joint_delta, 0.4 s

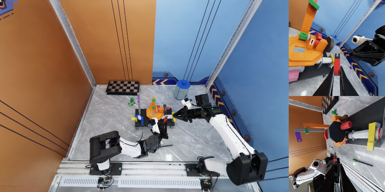R joints 9 72 64 -51 -48 33, 262 -135 231, 22 78 -58, -6 -58 -81, 11. L joints -74 99 37 61 -44 -36, 230 -70 191, 86 -50 0, -41 -70 59, 13. Camera -131 52 897, 64 1 -77, 1 -100 -1

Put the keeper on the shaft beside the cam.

R500495501491485496499 L495524500542376145487
